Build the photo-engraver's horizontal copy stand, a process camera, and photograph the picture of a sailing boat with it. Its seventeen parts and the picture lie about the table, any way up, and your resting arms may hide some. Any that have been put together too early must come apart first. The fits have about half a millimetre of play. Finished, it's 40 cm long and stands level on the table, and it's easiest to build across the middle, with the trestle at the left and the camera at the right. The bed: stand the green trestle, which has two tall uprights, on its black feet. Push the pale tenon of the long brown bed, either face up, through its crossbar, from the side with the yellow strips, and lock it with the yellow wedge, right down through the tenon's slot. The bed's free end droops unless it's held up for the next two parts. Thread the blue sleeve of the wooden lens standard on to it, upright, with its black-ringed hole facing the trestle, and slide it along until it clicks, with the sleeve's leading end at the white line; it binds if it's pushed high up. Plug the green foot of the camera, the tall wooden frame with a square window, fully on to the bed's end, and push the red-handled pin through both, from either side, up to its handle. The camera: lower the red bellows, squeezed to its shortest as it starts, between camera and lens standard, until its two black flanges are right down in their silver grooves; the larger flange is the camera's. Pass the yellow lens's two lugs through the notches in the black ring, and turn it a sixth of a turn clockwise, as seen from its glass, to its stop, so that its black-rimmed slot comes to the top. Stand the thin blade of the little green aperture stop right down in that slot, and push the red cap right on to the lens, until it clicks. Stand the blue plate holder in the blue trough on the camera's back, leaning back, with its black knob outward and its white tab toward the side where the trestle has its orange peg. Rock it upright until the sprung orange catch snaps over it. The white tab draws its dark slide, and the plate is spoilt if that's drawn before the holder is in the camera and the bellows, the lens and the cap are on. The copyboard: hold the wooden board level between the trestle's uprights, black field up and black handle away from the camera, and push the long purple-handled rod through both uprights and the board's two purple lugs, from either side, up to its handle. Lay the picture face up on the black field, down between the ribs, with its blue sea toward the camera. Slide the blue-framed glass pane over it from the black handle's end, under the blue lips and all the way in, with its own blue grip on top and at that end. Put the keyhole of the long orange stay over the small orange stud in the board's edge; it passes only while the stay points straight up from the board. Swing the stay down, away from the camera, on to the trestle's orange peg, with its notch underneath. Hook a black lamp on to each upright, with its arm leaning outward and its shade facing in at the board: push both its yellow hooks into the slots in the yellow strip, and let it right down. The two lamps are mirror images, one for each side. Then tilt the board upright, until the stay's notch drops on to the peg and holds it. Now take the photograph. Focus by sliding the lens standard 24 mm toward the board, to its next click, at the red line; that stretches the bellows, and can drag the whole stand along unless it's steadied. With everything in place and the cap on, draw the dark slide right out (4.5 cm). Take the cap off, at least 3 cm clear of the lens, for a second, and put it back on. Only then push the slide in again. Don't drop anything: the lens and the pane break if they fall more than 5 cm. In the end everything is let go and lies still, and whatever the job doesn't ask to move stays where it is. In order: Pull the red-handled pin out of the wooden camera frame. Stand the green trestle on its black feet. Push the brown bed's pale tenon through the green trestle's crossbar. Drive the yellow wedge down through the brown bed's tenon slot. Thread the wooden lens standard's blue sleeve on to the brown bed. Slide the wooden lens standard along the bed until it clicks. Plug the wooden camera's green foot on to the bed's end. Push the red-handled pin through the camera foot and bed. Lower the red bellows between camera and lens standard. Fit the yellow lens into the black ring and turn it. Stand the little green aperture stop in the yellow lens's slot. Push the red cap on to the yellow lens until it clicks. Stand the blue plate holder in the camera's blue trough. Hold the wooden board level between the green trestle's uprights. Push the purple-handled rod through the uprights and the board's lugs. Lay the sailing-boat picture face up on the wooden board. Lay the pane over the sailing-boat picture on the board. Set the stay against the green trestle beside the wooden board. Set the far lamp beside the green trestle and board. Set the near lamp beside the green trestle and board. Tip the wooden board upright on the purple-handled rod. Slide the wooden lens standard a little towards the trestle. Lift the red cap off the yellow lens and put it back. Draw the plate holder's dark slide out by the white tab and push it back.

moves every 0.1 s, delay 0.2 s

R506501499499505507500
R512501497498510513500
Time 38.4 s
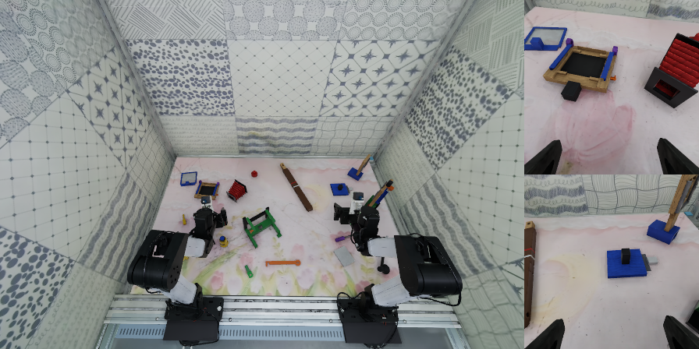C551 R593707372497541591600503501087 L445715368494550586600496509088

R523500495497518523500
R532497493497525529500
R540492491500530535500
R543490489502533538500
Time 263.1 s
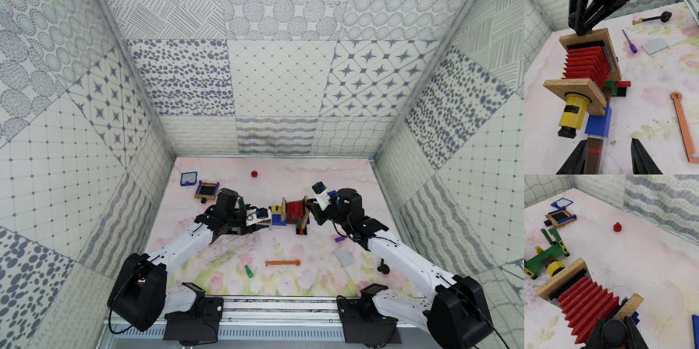C551 R544679357443550565575500566017 L505685337584551519512516402040

L502504469452478504500
L498512470453478507500
L492523470454478511500
L488530469454479513500
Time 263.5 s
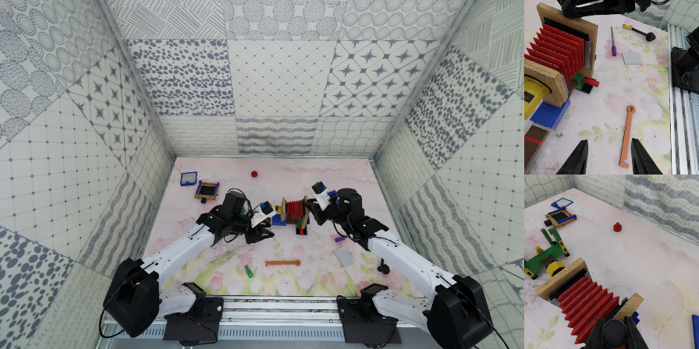C551 R544679357443550565575500566017 L508685327581559507529471409040

L484532468455478516494
L482536465455478518494
L479539461454478521500
L477540458454478523500
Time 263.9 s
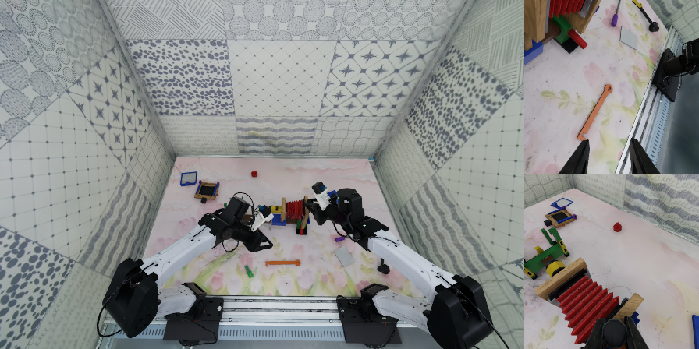C551 R544679357443550565575500566017 L505691317573568494549442435034

L474537457455477525500
L473534457457477526500
L471531460459475529500
L470529462461475532500
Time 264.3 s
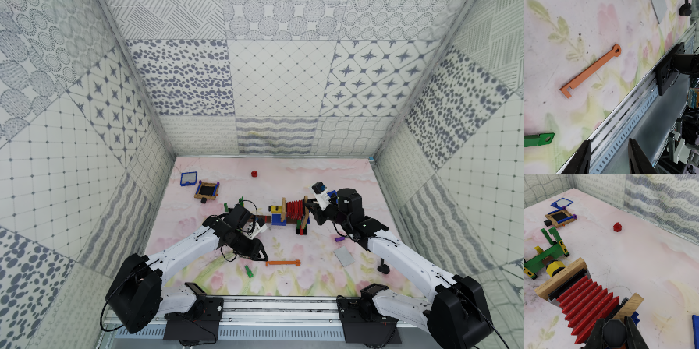C551 R544679357443550565575500566017 L499699306562575477570434474034

L469529477468472535500
L467530490474469539500
L467530508482467541500
L468528523489466541500
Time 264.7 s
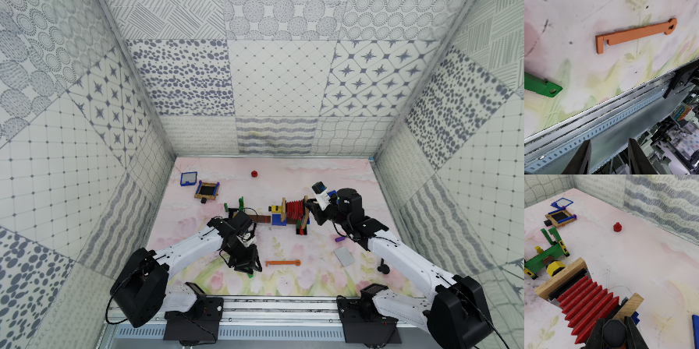C551 R544679357443550565575500566017 L493706299547581465588454512034

L473521529495471536500
L475517529497474531500
L478513520498481524500
L482511512497486518500
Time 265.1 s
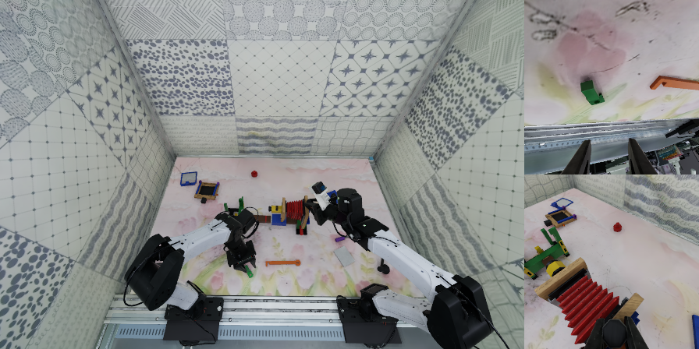C551 R544679357443550565575500566017 L488713307529590469590484540034

L485507505497492513500
L488505501497495510500
L489504500498497508500
L489503499497497507500
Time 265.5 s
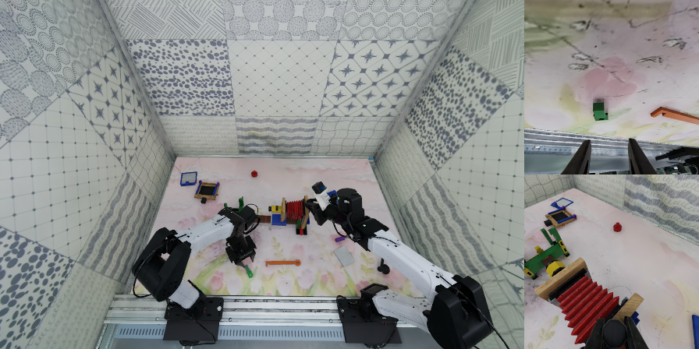C551 R544679357443550565575500566017 L487715310524593471587493548034

L490503498497498507500
L490503498497498507500
L492503498498498506500
L494502498499499504500
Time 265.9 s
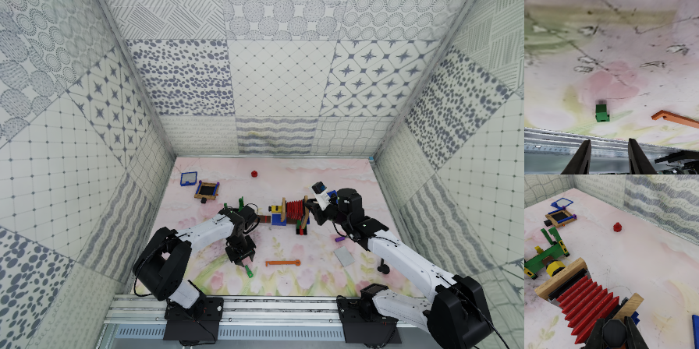C551 R544679357443550565575500566017 L486715310521593471587496549034

L496501499
hold
hold
hold
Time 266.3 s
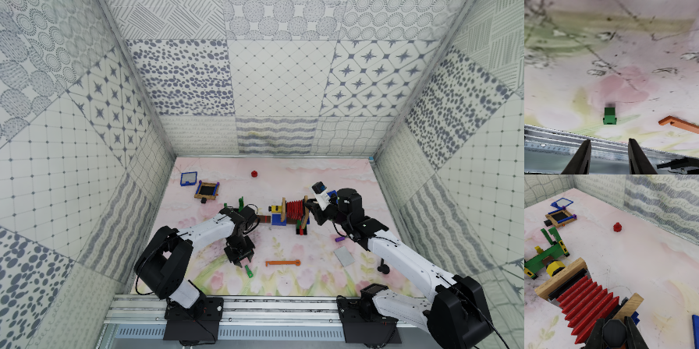C551 R544679357443550565575500566017 L484715310518594470586499550034

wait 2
L504508502502500499500
L506514503504500499500
L506515503504500499500
L505516500
L506515498
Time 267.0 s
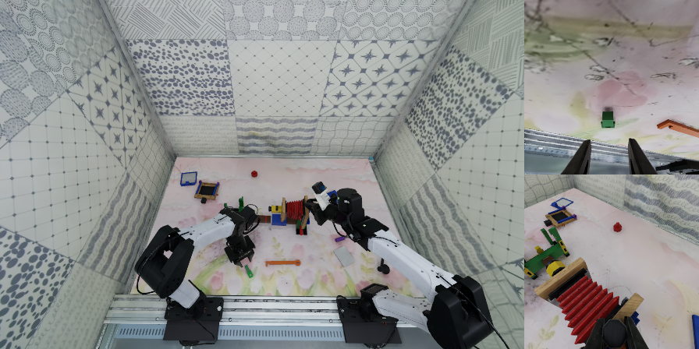C551 R544679357443550565575500566017 L484718311519594471586499551034

L506515496
L505512496
L503510495501501500500
L502510494
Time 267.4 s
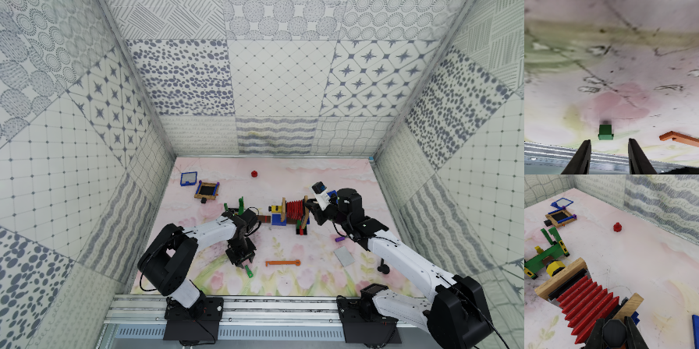C551 R544679357443550565575500566017 L485721310519594472586498552034

L501511492499502501500
L501511492
L501509494
L501506495
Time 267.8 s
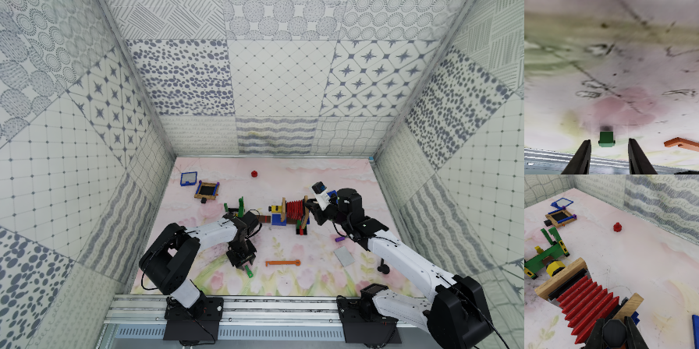C551 R544679357443550565575500566017 L485723309518594471586500551034

L501504496
L501504496
L501503496
L501502497
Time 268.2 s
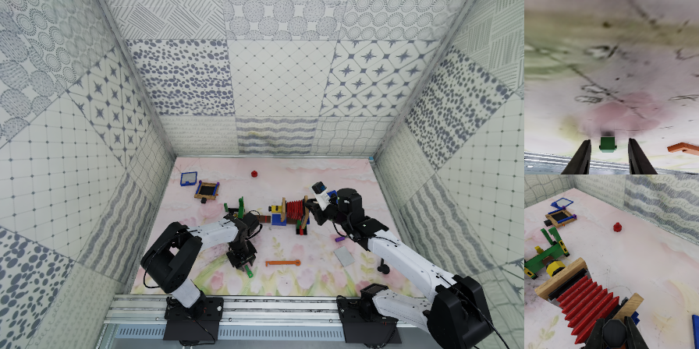C551 R544679357443550565575500566017 L485724309517594471586500551034

hold
hold
hold
L500500500500500500466
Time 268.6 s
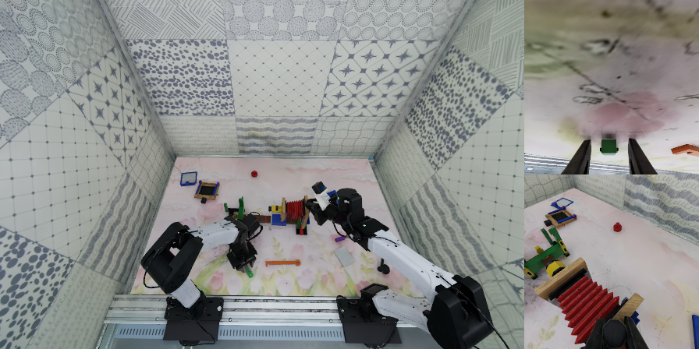C551 R544679357443550565575500566017 L486725308517594471586499550034

L500500500500500500466
L500500500500500500487
L500500500500500500490
L500500500500500500490
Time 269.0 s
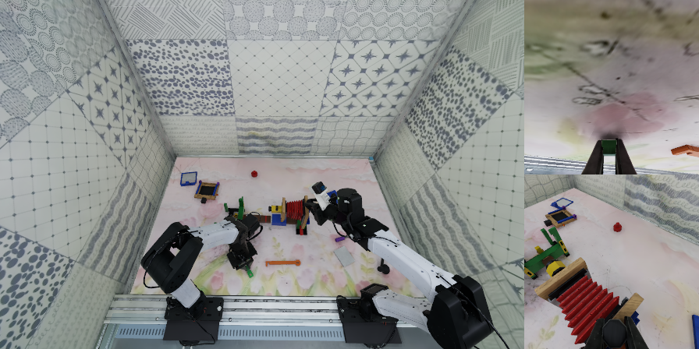C551 R544679357443550565575500566017 L486725308517594472586499550011

L500500500500500500490
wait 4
L497489494497500501490
L495479488494499503490
L500460481490499502490
L509442478488499499490
L518429476489503494490
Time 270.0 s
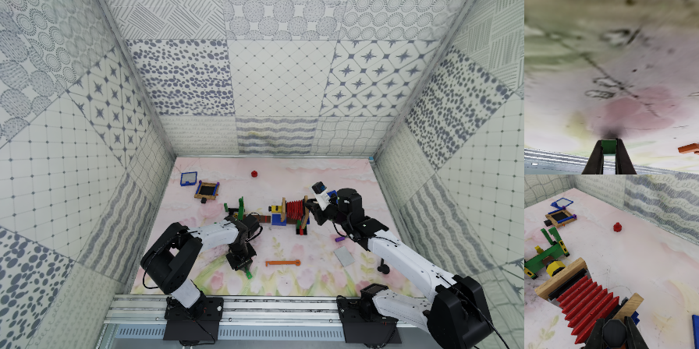C551 R544679357443550565575500566017 L484722306514594468586504550011

L521424472489507490490
L525430485497517481490
L528438501505525473490
L527453520514531469490
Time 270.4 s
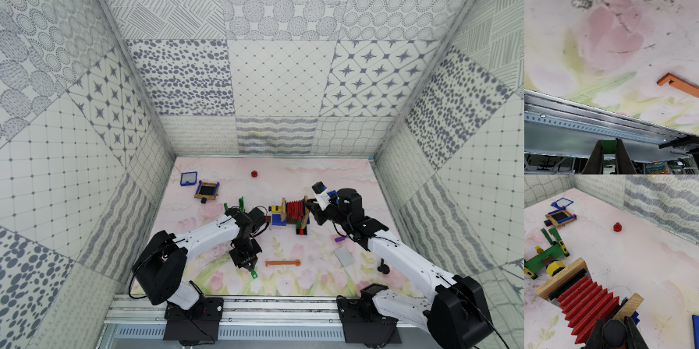C551 R544679357443550565575500566017 L493701302521590463590497544011

L526463531521534467490
L522470539526533468490
L521473544529533468490
L521473548533533470490
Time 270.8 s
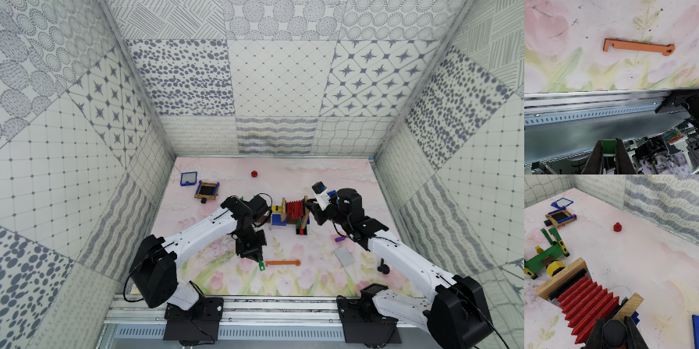C551 R544679357443550565575500566017 L499690309536588469593467514011

L521472550535533471490
L519470551538533473490
L517469552540533475490
L515466552543533477490
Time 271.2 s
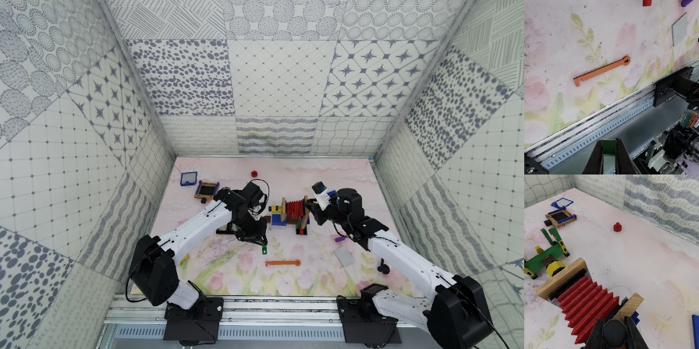C551 R544679357443550565575500566017 L503684321550584481581446477011

L514464552544532478490
L511462552546531480490
L509461552547531482490
L507459551549530484490
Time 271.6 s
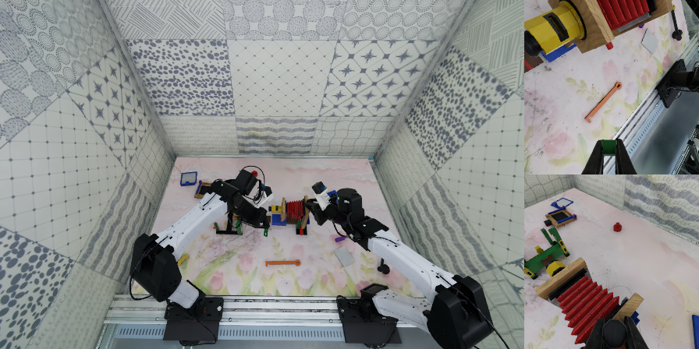C551 R544679357443550565575500566017 L504678335562579495559449437011

L506457550550530485490
L508457547551530485490
L510456546552531485490
L522471539547533480490
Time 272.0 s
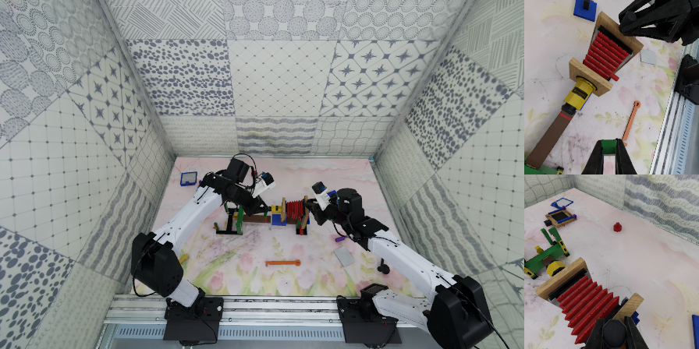C551 R544679357443550565575500566017 L504670348571570508535475410011

L533485532541535476490
L536507517530530475490
L534522504521525475490
L521519498517516479490
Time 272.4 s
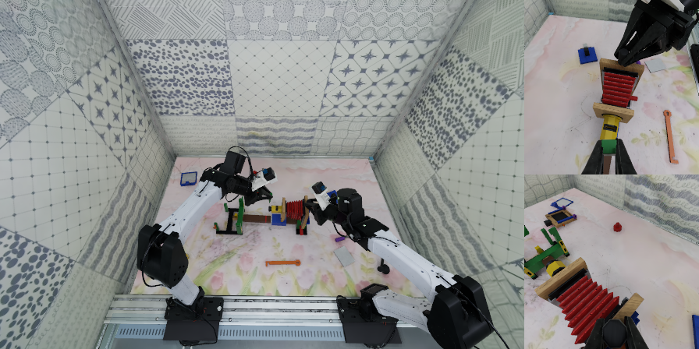C551 R544679357443550565575500566017 L510670357583555507506504400011

L513506501518509481490
L507494503516505485490
L502492502512503489490
L501489502509502493490
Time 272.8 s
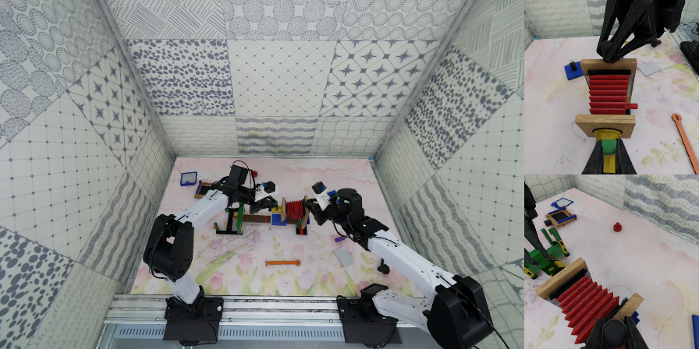C551 R544679357443550565575500566017 L514681354591542501497510401011

L500489502507502495490
L501489502506502496490
L501490502505502496490
L501490502505502496490
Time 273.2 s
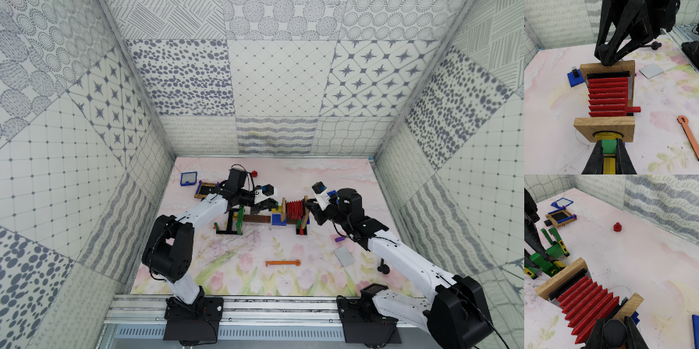C551 R544679357443550565575500566017 L514681354592540502497513401011

L501490502505502496490
L501490501505502496490
L501490501504502496490
L501491501504501497490
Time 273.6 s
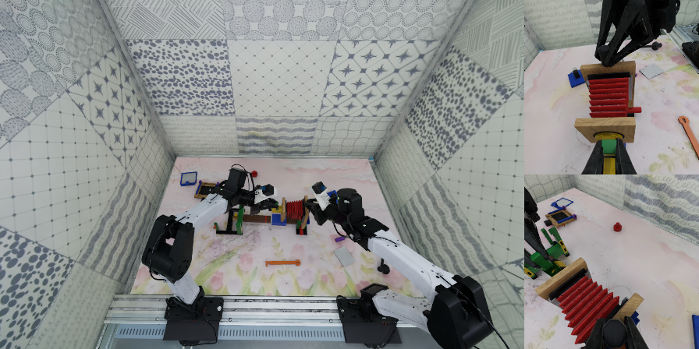C551 R544679357443550565575500566017 L514681354592539502496514401011

L501492501503501497490
L501493500502501498490
L500497499
hold
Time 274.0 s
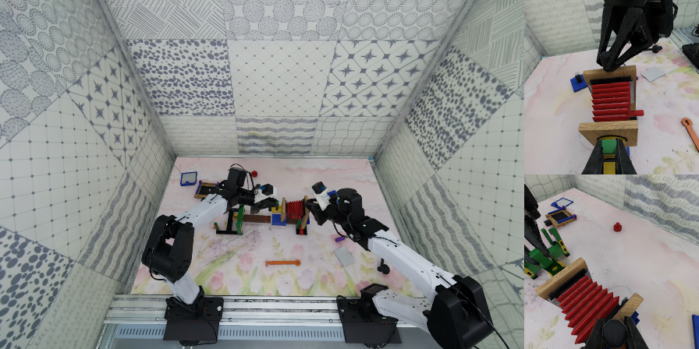C551 R544679357443550565575500566017 L515679355593536502495518402011

hold
hold
hold
hold
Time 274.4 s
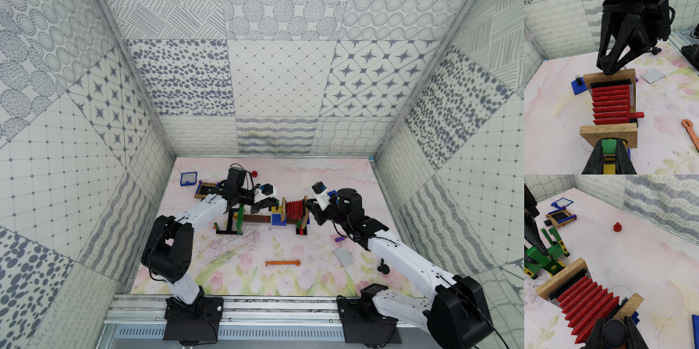C551 R544679357443550565575500566017 L515679355593535502495518402011

hold
hold
hold
hold
hold
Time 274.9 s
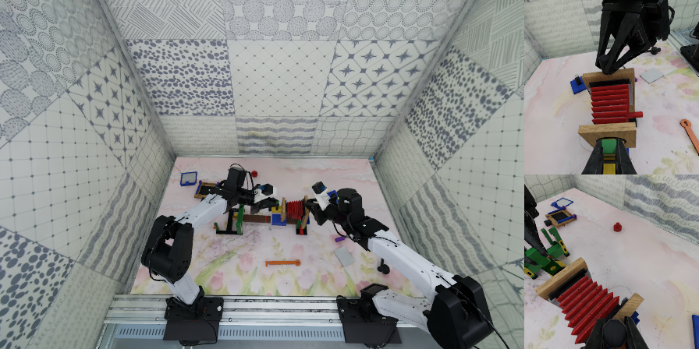C551 R544679357443550565575500566017 L515679354593536502495517402011

hold
L499500502
L499500503
L499501504
L499501506
L499502506
L499502507
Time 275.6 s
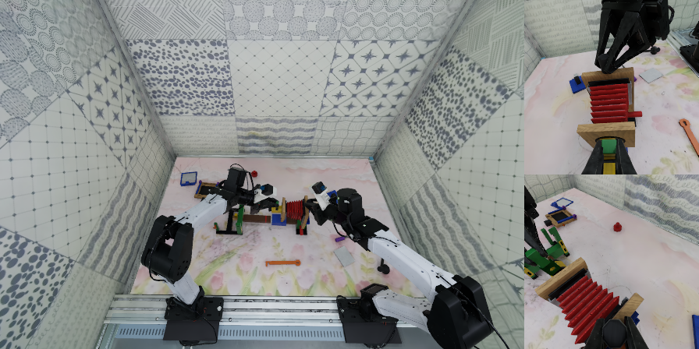C551 R544679357443550565575500566017 L514679355593536502495517402011

L499502506
L499502506
L500503505
L500503505
L500503504
L500504503
L500504502
L501503501
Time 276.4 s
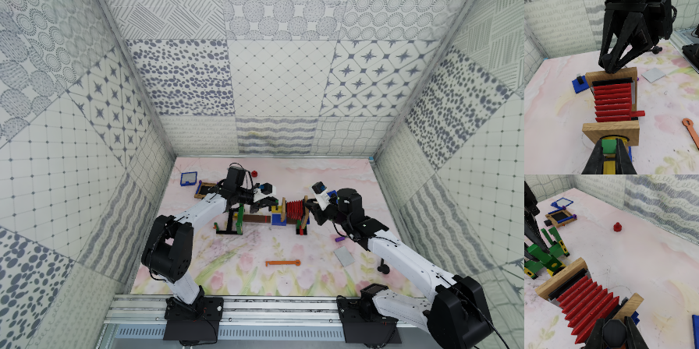C551 R544679357443550565575500566017 L514679356593536502496518402011

hold
hold
hold
hold
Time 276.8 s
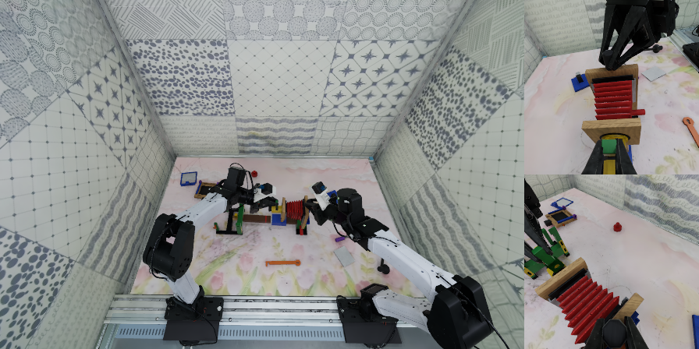C551 R544679357443550565575500566017 L514680356593536502496517402011

hold
L501500500
L501501500
L501502500
L500503499
L500504499
L499504498
L499504498
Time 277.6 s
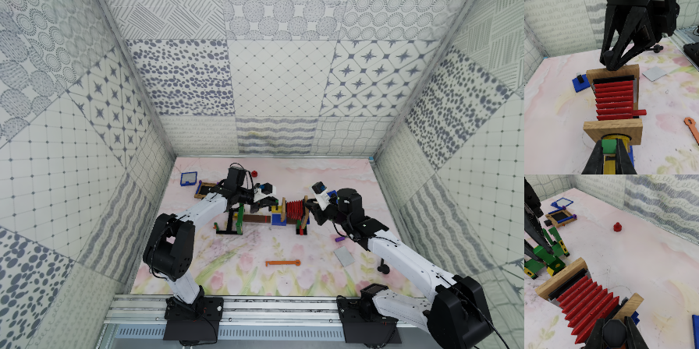C551 R544679357443550565575500566017 L514680356593536503496518402011

L498505498
L497505498
L497506498
L496507497
L497508497499500502490
L498509496499500503490
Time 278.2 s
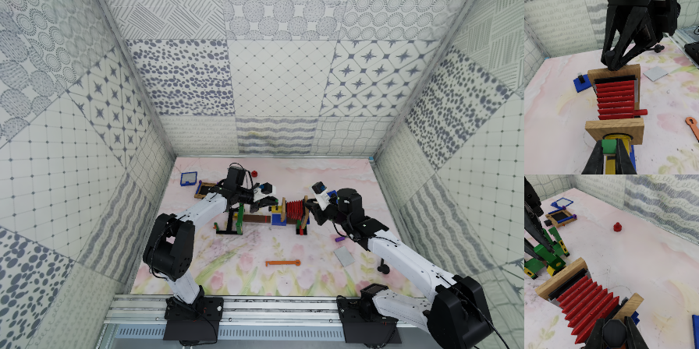C551 R544679357443550565575500566017 L514680357593536503496519402011

L498510496498500504490
L499510496498500505490
L500510496498500505490
L502508497498500505490
